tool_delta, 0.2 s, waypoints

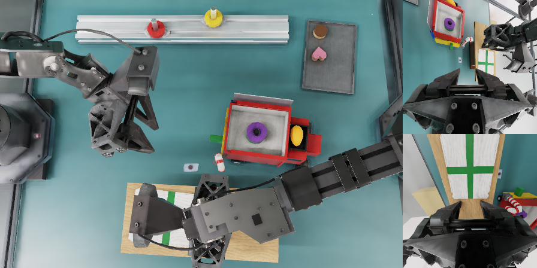R -9 684 -7, 1 100 -1, 10 0 99, 53. L -111 611 139, 53 76 -37, -6 -40 -91, 43. Camera 796, -4 97 23, 100 4 0

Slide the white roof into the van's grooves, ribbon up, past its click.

R500500500500500500499 L483508499502512482499
